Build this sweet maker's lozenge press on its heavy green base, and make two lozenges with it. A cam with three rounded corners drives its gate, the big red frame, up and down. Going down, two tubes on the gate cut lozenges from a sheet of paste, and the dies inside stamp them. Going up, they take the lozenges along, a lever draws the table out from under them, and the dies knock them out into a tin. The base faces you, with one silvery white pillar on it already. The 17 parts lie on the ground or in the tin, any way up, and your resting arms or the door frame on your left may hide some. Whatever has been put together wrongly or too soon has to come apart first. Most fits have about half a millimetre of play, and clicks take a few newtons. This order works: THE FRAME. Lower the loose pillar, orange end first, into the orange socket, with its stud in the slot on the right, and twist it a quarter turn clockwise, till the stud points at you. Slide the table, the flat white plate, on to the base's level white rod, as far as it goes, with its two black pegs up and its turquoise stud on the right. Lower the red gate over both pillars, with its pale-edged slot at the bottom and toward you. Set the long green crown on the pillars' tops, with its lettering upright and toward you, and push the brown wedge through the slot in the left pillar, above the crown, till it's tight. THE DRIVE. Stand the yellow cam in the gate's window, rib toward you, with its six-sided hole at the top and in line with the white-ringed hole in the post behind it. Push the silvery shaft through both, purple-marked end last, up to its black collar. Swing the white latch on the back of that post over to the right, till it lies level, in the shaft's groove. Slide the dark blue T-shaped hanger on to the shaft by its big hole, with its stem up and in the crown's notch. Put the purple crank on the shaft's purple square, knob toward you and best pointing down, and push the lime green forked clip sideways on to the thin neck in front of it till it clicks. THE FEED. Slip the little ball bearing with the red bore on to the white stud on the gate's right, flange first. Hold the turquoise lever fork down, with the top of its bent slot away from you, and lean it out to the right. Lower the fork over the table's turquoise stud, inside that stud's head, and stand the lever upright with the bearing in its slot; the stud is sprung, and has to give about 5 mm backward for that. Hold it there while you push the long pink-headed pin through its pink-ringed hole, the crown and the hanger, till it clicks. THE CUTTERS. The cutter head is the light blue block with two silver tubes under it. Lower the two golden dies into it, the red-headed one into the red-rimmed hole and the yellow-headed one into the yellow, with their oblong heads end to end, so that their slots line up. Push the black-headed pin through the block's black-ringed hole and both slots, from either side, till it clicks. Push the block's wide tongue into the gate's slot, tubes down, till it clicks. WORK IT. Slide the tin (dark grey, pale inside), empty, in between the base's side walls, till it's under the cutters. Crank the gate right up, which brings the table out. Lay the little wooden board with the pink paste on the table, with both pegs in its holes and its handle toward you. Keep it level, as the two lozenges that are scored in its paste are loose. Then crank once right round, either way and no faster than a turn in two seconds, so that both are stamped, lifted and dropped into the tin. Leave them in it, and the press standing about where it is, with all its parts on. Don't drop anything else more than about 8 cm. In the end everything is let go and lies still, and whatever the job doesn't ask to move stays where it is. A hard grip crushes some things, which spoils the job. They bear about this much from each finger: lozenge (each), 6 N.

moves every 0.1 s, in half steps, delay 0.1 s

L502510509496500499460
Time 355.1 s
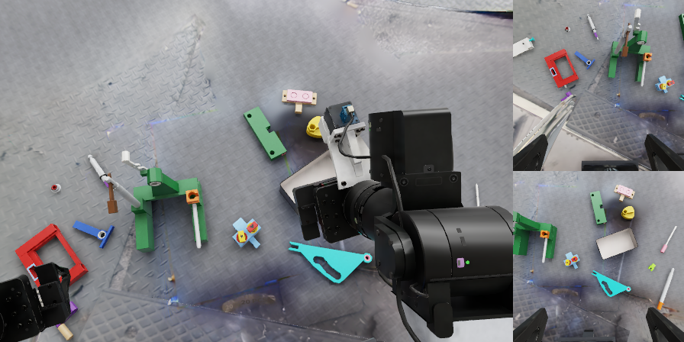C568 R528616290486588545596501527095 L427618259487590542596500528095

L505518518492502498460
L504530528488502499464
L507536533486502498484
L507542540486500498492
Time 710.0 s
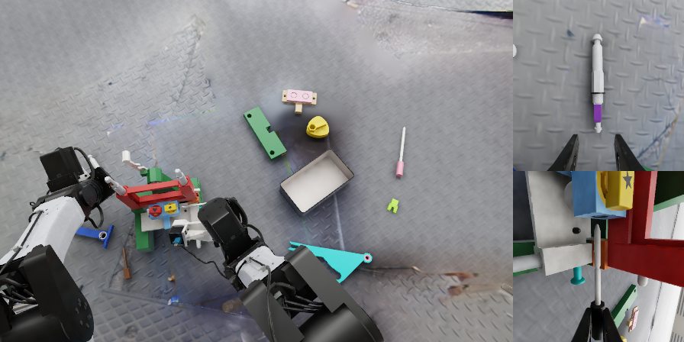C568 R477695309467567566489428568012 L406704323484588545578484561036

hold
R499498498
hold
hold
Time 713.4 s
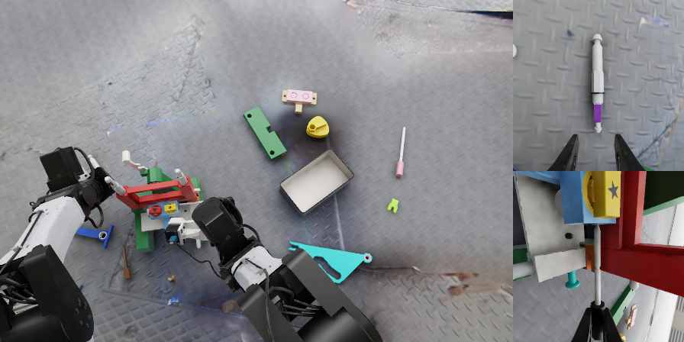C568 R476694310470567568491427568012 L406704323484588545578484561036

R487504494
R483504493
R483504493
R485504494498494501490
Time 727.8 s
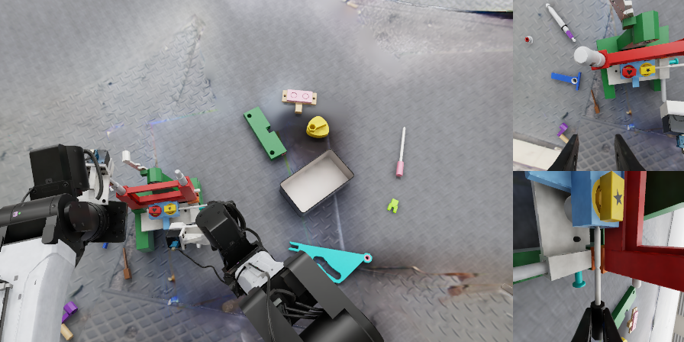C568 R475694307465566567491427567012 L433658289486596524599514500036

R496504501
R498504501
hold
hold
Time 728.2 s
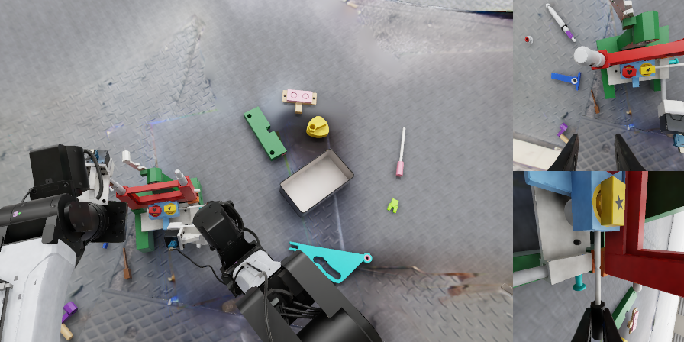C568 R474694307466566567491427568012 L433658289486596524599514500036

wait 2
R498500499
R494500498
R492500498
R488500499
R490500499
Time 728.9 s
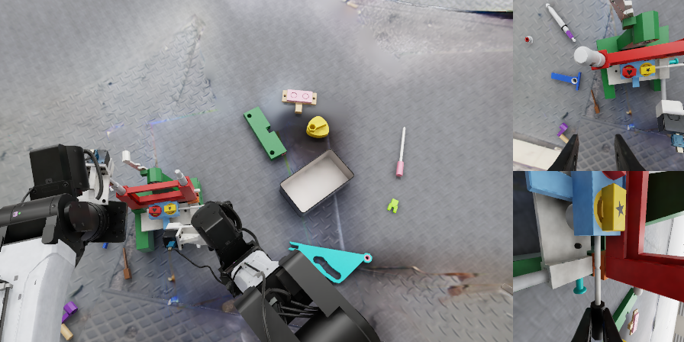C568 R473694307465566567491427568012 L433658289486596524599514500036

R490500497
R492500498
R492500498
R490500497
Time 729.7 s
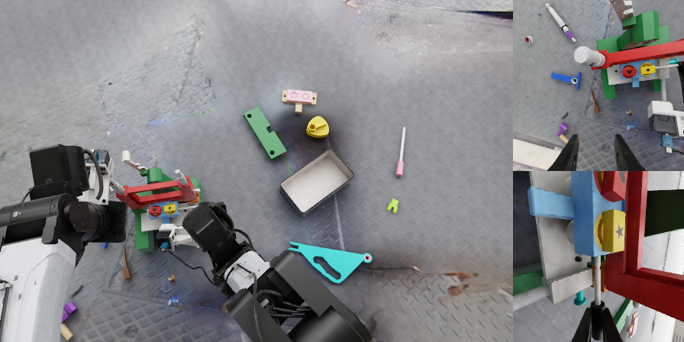C568 R470694307465566567491427567012 L433658289486596524599514500036

hold
hold
hold
R496498499
R494498498
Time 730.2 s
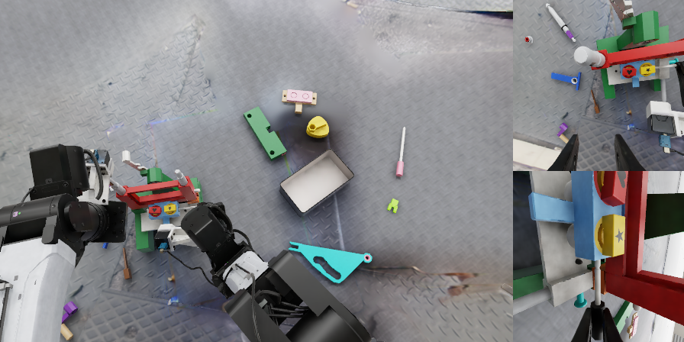C568 R469694307465565567491427567012 L433658289486596524599514500036

R490500497
R488500497
R488500499
R488498497
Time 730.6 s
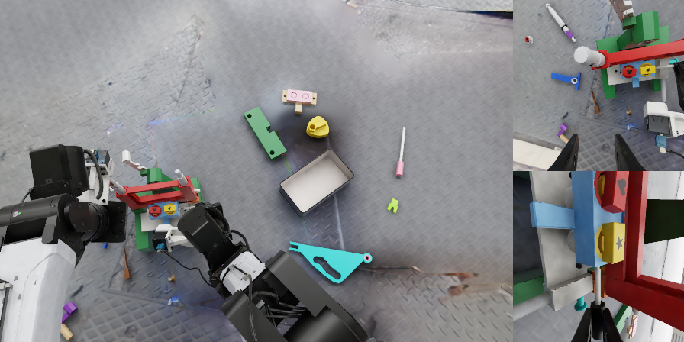C568 R468694306465565567491426567012 L433658289486596524599514500036

R490498497
R490500497
R488500499
R488500499
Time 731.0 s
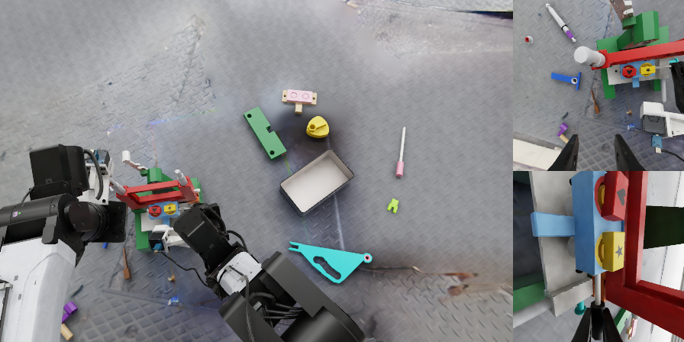C568 R467694306466565567491426567012 L433658289486596524599514500036

R490498499
R494498498
hold
hold
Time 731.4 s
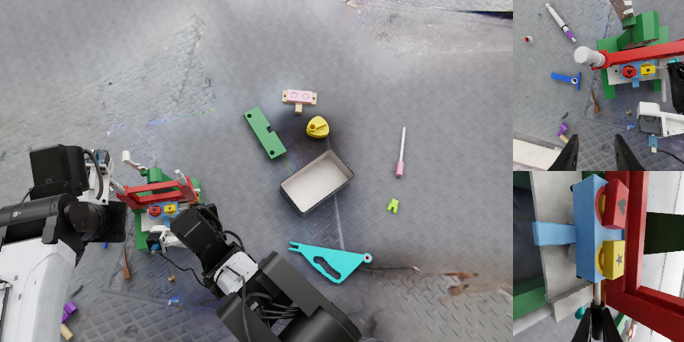C568 R466695306466566567491426567012 L433658289486596524599514500036

R494498498
R492498498
R488498499
R488498499
R485498500
R484498499
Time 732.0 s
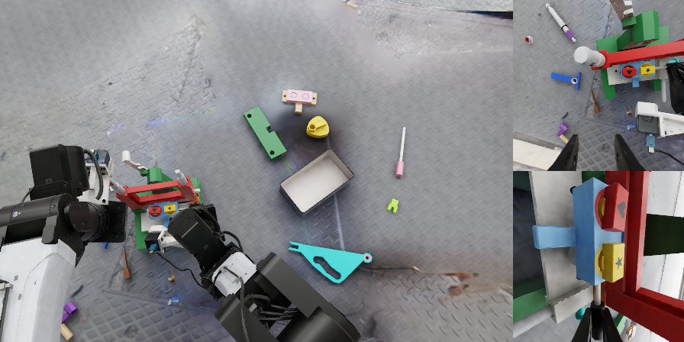C568 R465694306467566568491426567012 L433658289486596524599514500036

R482498499
R477498500
R473498499
R471498498
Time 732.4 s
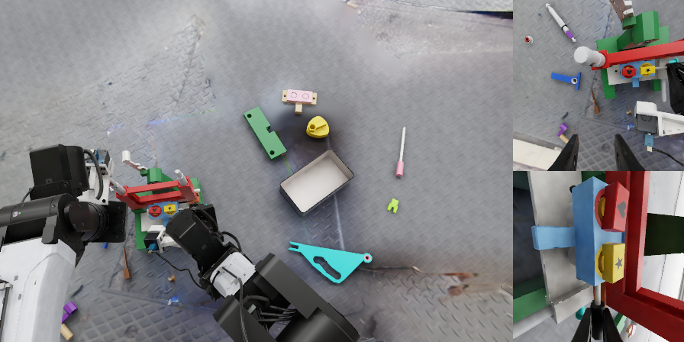C568 R465694306468566568491427567012 L433658289486596524599514500036

R473498499501496504490
R477496500501494504490
R490496499
R494496500
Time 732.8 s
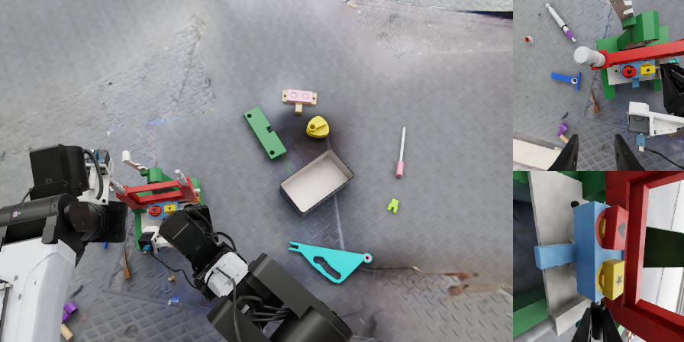C568 R462695306467566568491426567012 L433658289486596524599514500036

R494496500
R494496500
R494498500
R496496501
R496498499
R496498499
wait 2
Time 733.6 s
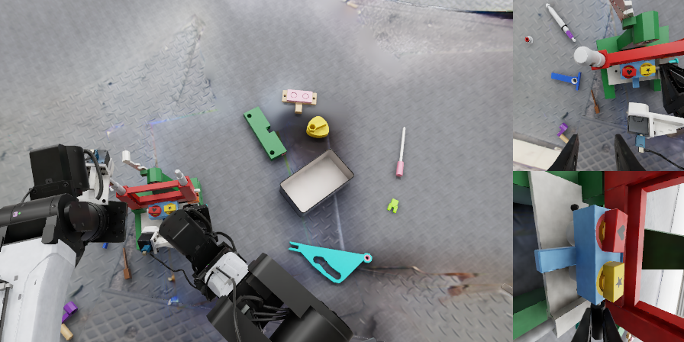C568 R462694305466566567491426567012 L433658289486596524599514500036

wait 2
R496498499
R492498498
R488498497
R485498496
R480496496499498502490
R478496496
R479496494
R481494495499498502490
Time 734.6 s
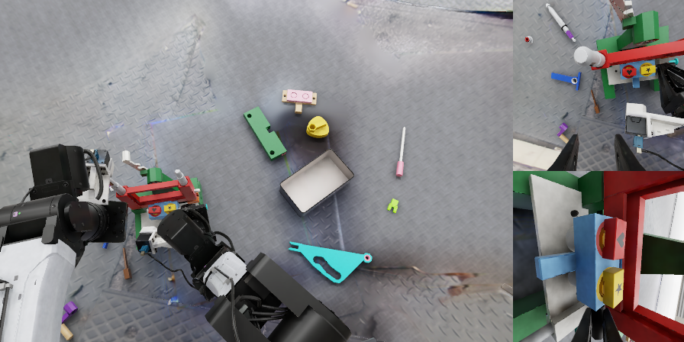C568 R460694305465565567491426567012 L433658289486596524599514500036

R481494495
R479494494
R477492493501498504490
R477492493
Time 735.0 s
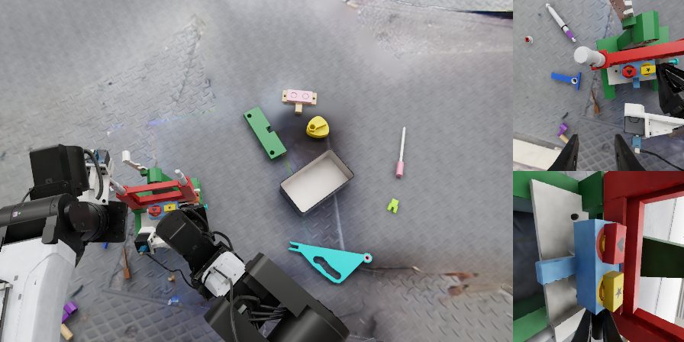C568 R459694305465565567491426567012 L433658289486596524599514500036

R475490493
R473490492
R475490493
R477490493
R479490494
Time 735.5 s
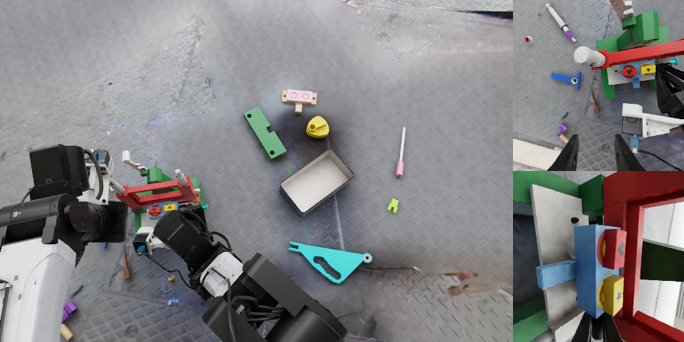C568 R459694305465565567491426567012 L433658289486596524599514500036

R479490494
R479490494
R479490494501496504490
R481490495500496506490
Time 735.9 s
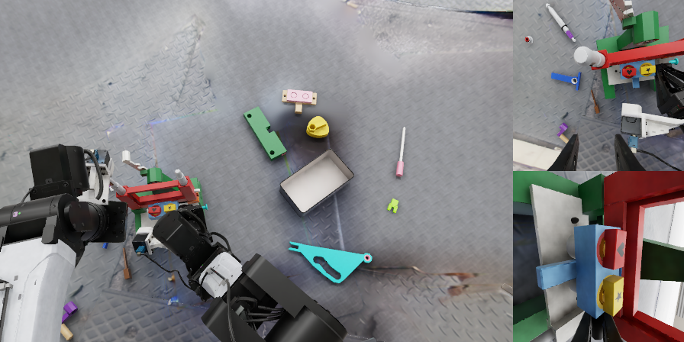C568 R459694305466565567491426567012 L433658289486596524599514500036

R481492495500494506490
R481492495500494506490
R481492495501494504490
R483492495501494504490
R483492495501494504490
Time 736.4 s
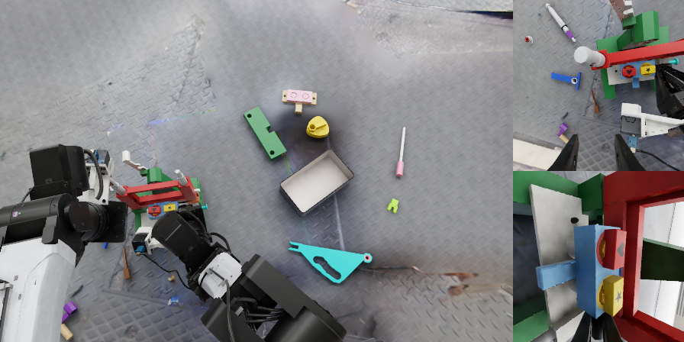C568 R459694305466566568491426567012 L433658289486596524599514500036

R482492497500494506490
R482492497500494506490
R482492497500494506490
R482492497500494506490
R482492497500494506490
R483492495500494506490
R486492498500494506490
R487492501503494505490
R489492503503492505490
R492492506504492507490
R493492509505492505490
R497492510505492505490
R495492509504492507490
R495492509504492507490
R495492509504492507490
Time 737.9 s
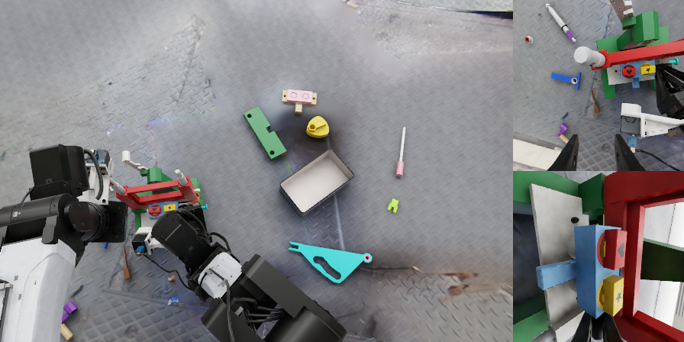C568 R459694305466566567491426567012 L433658289486596524599514500036

R495492509504492507490
R495492509504492507490
R495492509504492507490
R495492509504494507490
R495492509504494507490
R495492509504494507490
R495492509504494507490
R495492509504494507490
R495492509504494507490
R495492509504494507490
R496494505503496505514
R499498504501498502514
R499496504501498502512
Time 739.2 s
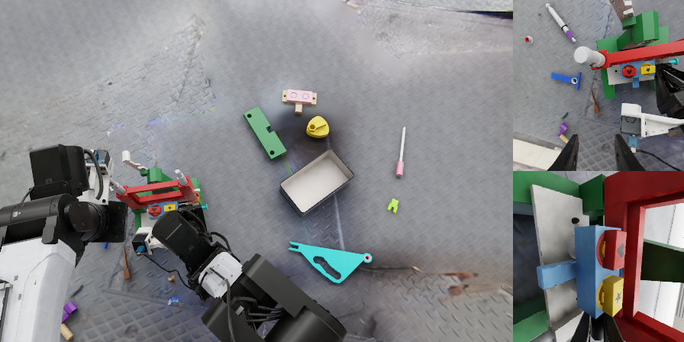C568 R458694305465565567491426567019 L433658289486596524599514500036

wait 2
R504502501
R504502501
R504502501
R504502501
R504502501
R504502501
R504502501
R504502501
R504502501
R504502501
R509494490 L470498502502498501500
R514486481 L441496504504494499500
R518480472 L417494506507492498500
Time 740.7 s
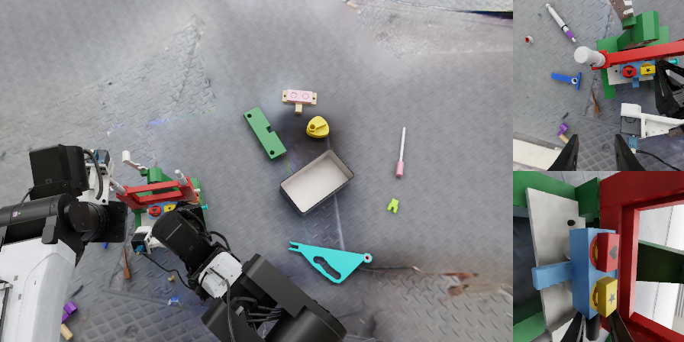C568 R458694306465565568491426566025 L432658289486596524599514500036

R525474463499500498500 L404498516509488496500
R530470461 L409508526509490496500
R552482471496510491500 L418520533510492495500
R610506500490522485500 L426532539510492495500
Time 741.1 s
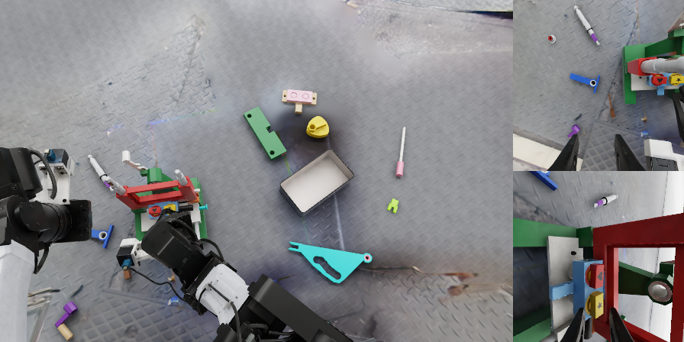C568 R451685299453560565491423564025 L417657290484595527599514509036

R645522518485530481500 L431538547512490493500
R640534521483528479500 L453528541512494495500
R644532527483530479500 L454530543512492495500
R619540513483524479500 L467520534511494497500
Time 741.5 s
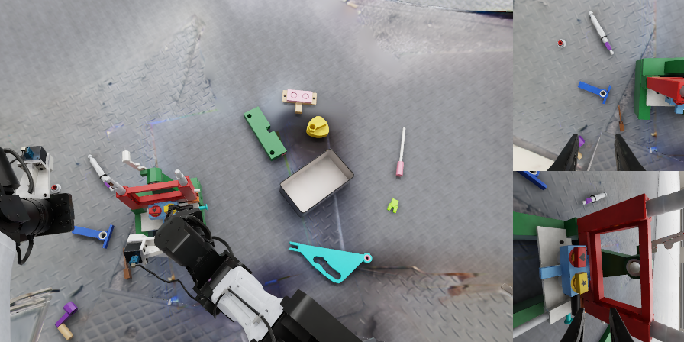C568 R458679300453559566497424565025 L408662294485594529598511515036

R633538515478528481500 L464534546512488495500
R645532523473532484500 L462552554512484493500
R659528527470534489500 L461564564515478492500
R649530526467536493500 L466572567515474490500
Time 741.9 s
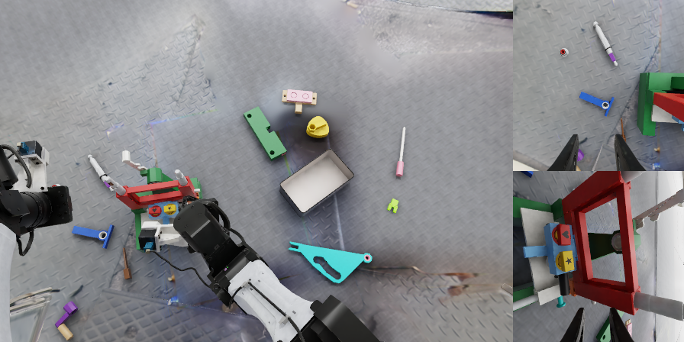C568 R466675305454560566503427569025 L404667300485593533598509519036

R633538521464534494500 L474572568517472490500
R618542517462534495500 L480566571519472491500
R607536526461536497500 L490570570519472491500
R599530532463538500500 L497574570520470489500
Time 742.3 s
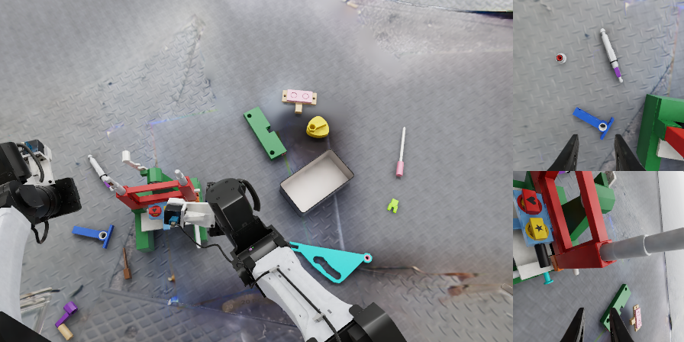C568 R477673311456563564515435575025 L400679308485592535595504532036

R595534533463538500500 L507574569520472489500
R595548533461540499500 L513580562518468487500
R595566533454540499500 L515584556517466484500
R594570529455540498500 L514582546515468485500
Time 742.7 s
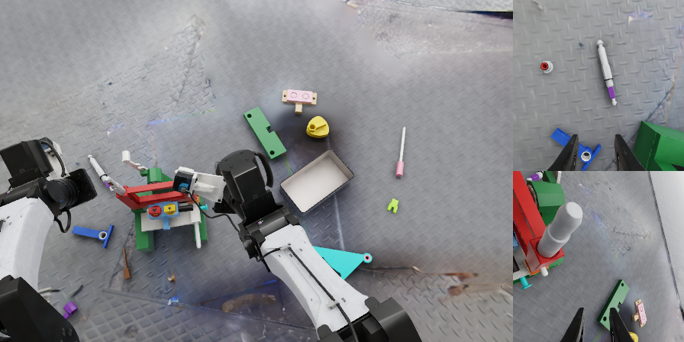C568 R481668320455563563529444577025 L402689317484590540590496543036

R595570540454544499500 L517586536513466485500
R596570548451548503500 L520586531513464483500
R591570532459542499500 L515568519510472486500
R597580532457544498500 L507550510507480491500
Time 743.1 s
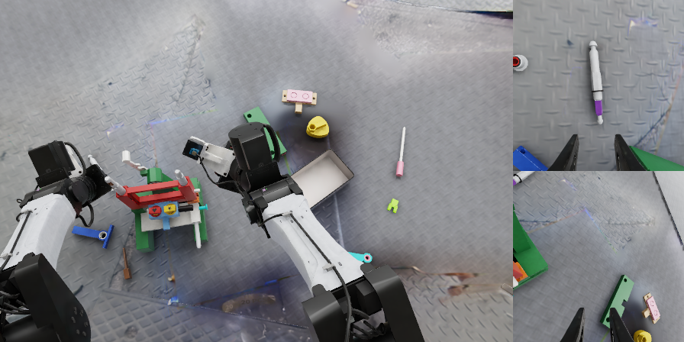C568 R484669331457567561544456579025 L406699322485589544582487555036

R601586531455546498500 L499530504503488497500
R596582527459542497500 L496522501502492499500
R608586531459546497500 L497524497
R613590528457548498500 L497526495
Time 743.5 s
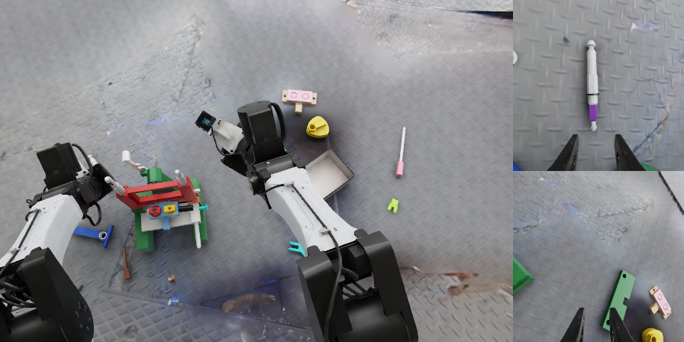C568 R488672340459569559556468576025 L406701324484587546579483559036

R607586526460544495500 L498526493
R618594525459546497500 L500522492
R623600521459548497500 L500512494
R620596518462546495500
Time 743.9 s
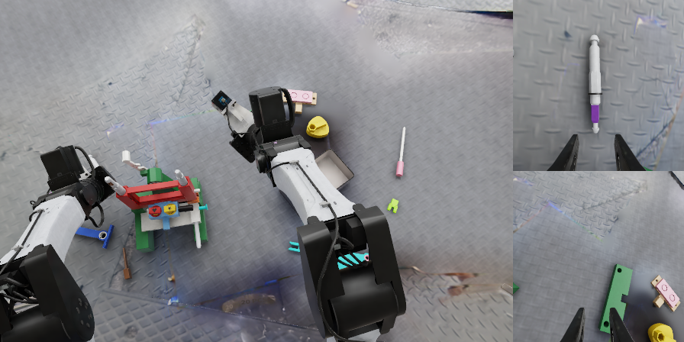C568 R493676349463572559568479570025 L406704323484588545578483560036

R629600514462548495500 L498496501
R633600509462548495500
R618588496467540493500
R619588492467540493500
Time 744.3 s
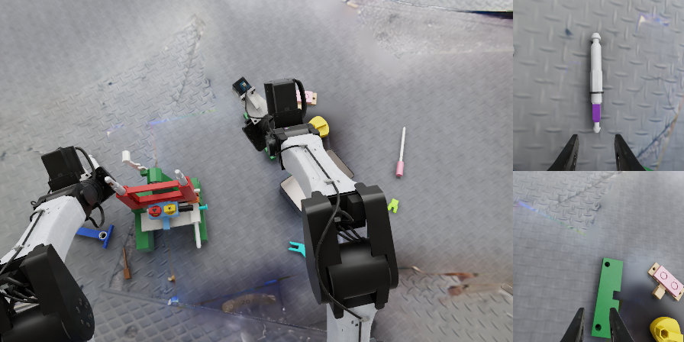C568 R501682357467574559579488560025 L406705323484588545578484560036

R626590490467542493500
R638596498466546495500
R629590487467540491500
R634594482465542492500
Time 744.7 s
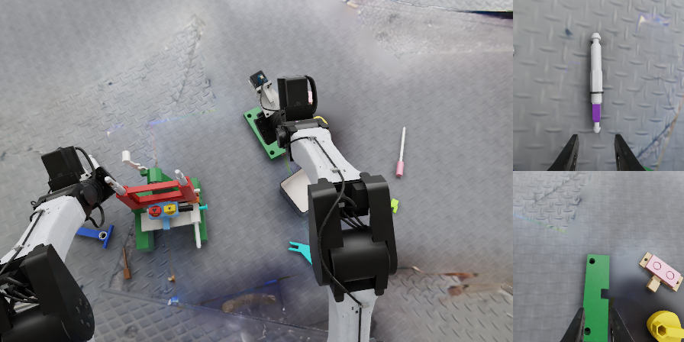C568 R508687361471575559586494551025 L406705323484588545578484560036

R638592477467542493500
R624582475470536489500
R632588469468538489500
R634586469470538489500
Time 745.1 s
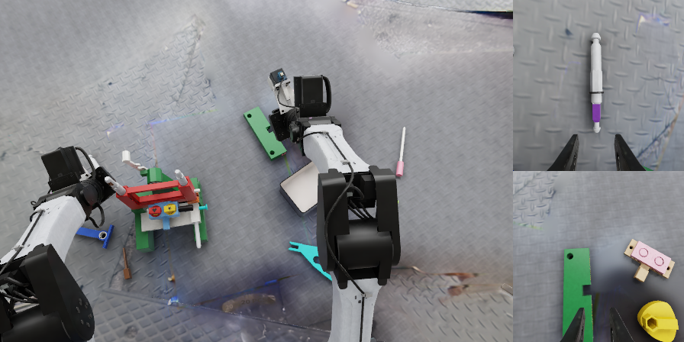C568 R517692364474577559591499542025 L406705323484588545578484560036

R619578468472534490500
R617580463470532487500
R613576462472532488500
R613574462472532488500
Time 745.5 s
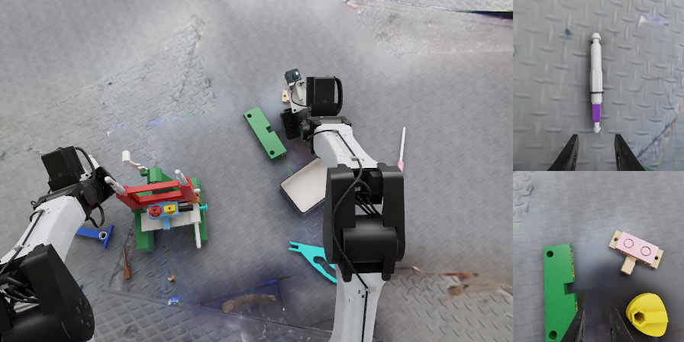C568 R524695366477577559594502534025 L406705323484588545578484560036

R614574458472532488500
R612572459473530486500
R608570458473528486500
R601568458475526487500
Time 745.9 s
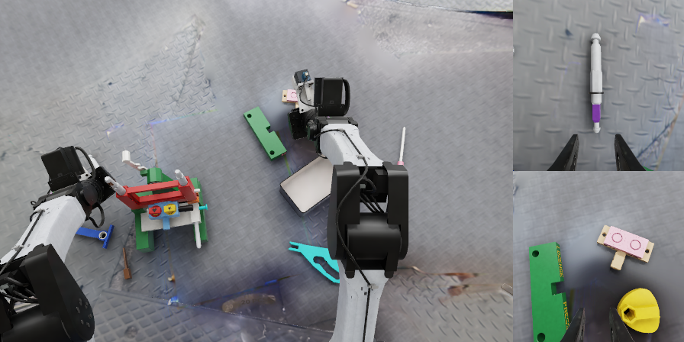C568 R528697366479578559596504529025 L406705323484588545578484560036

R600568456473526486500
R601568454473526486500
R600570456473526486500
R595568452473524486500
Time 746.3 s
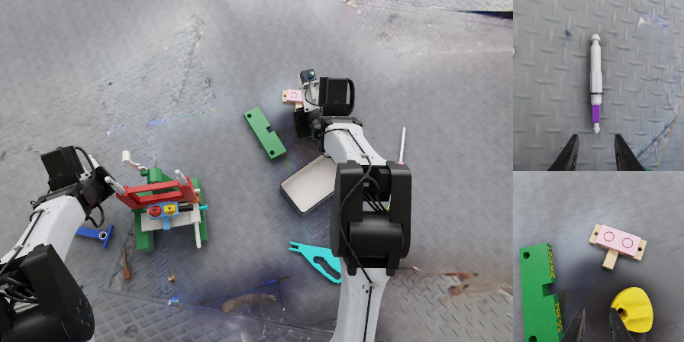C568 R531698367480578559596504526025 L406704323484588545578484560036

R588566452473524484500
R583564451473522484500
R581562450473520484500
R581562450475520485500
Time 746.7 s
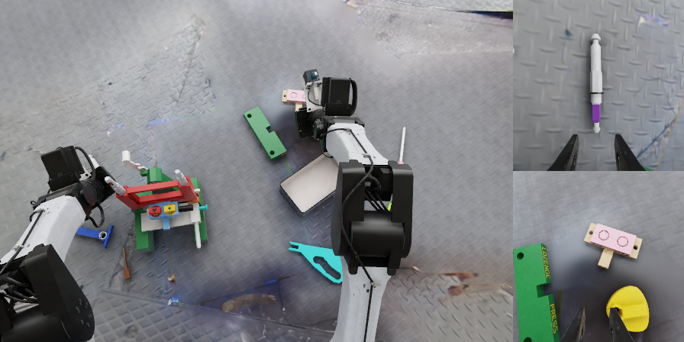C568 R533698367481578559597505525025 L406705323484588545578484560036

R581562450475520485500
R572560452475518487500
R552554455476514489500
R525540463482506491500
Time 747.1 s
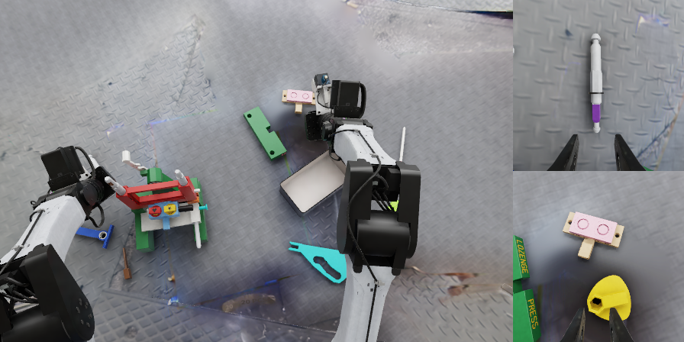C568 R541702365488582556598502518025 L406705323484588545578484560036

R505520476489502495500
R498504491
R498496501
R496492505
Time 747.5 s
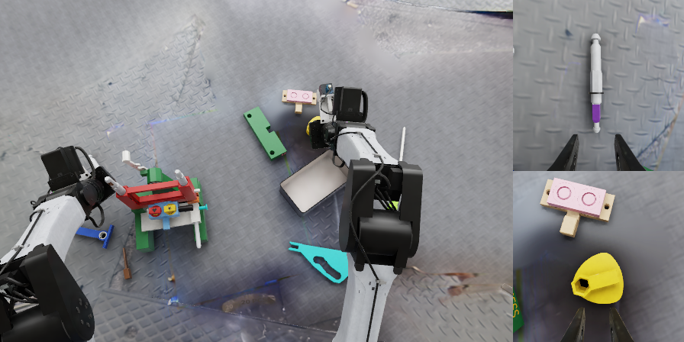C568 R544706360492586550599501514025 L406705323484588545578484560036

R496492505
R496492505
R496492505
R496492505
R496494505
R496494505
R496494505
R496494505502498501540
R496494505502498501540
R496494505502498501540
